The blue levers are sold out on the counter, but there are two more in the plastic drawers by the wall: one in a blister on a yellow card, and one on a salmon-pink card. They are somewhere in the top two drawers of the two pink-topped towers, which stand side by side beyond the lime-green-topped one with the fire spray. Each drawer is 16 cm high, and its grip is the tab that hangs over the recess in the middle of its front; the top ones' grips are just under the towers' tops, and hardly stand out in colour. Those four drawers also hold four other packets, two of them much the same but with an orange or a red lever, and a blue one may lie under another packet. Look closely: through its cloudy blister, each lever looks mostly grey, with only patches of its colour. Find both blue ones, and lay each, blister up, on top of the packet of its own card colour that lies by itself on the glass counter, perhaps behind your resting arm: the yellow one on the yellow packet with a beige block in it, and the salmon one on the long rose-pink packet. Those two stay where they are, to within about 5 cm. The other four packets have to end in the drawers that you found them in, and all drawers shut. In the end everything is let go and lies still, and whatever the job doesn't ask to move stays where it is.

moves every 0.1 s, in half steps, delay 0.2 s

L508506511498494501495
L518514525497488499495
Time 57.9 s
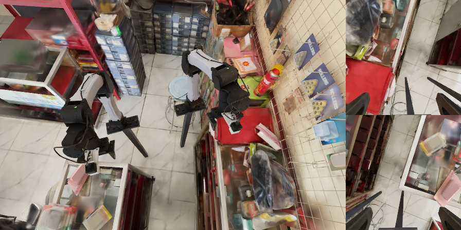C565 R425683280512587453404498473092 L555683317515586452403502474092

L535526549495478498490
L550524569487468498490
L563530584481458494492
L566536587477456492500
L567542584478456489500
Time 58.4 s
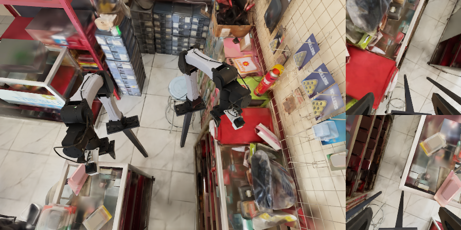C565 R425683280512587453404498473092 L562691327520588456409501460079

L570540576477456487500
L571538574476458485500
L570536572478460484500
L569530574479462482500
L569526574480464479500
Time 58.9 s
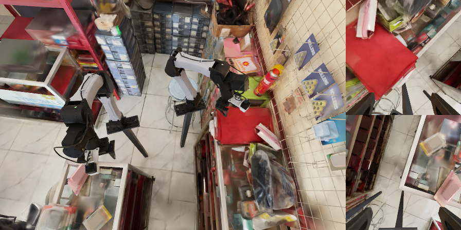C565 R425683280512587453404498473092 L575704348538584461431498427077

L567522580482464475500
L565520584484466474500
L561514590485468472500
L561512594489468470500
L556506602490470469500
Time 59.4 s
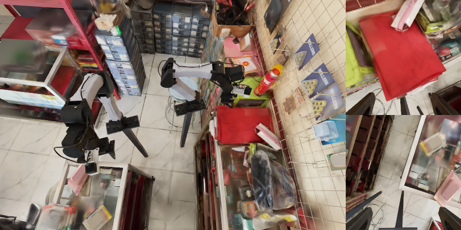C565 R425683280512587453404498473092 L587715368554579471461494408077

L553504608494472467500
L546502621496472466500
L540504626498474467500
L532502633499476469500
L526498635503478467500
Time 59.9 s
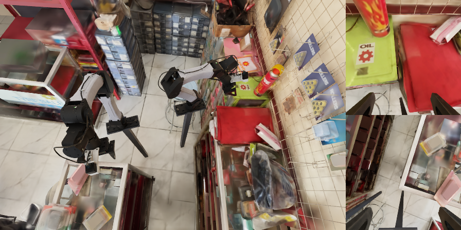C565 R425683280512587453404498473092 L594720393570570488491492401077

L517494638506482465500
L508496638511484465500
L499496639513490464500
L494498639515492465500
L487504638516496467500
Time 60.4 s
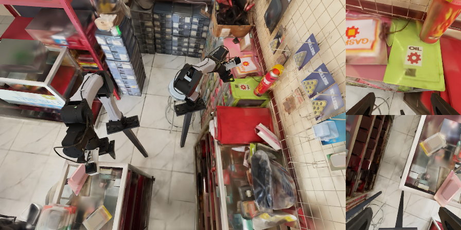C565 R425683280512587453404498473092 L595726424579561505515489402077

L486504636521500466500
L486508632524504465500
L489504633529508464500
L493512619530514466500
L494520609531516468500
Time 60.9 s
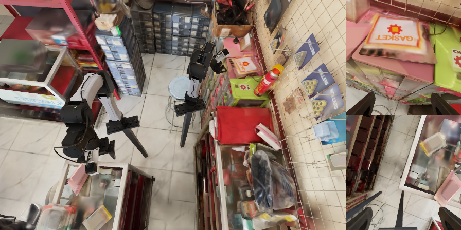C565 R425683280512587453404498473092 L589737451584551515526486404077

L498534590529520469500
L498544578527520470500
L505554561525522471500
L510560549525524471500
L514560531524526473500
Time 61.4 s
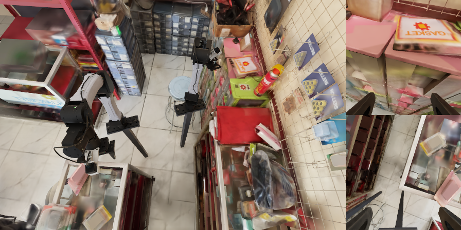C565 R425683280512587453404498473092 L586751470591538516521489403077

L516558517521526475500
L515546508520522478500
L513540502517520480500
L512528501516518483500
L511520499512516485500
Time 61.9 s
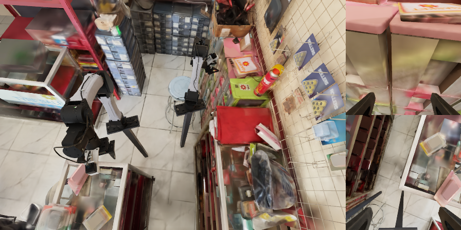C565 R425683280512587453404498473092 L588767474596528508510493401077

L508506498510514488500
L505498497508512489500
L504494495504510491500
L503496494502508492500
L502498492501508493500
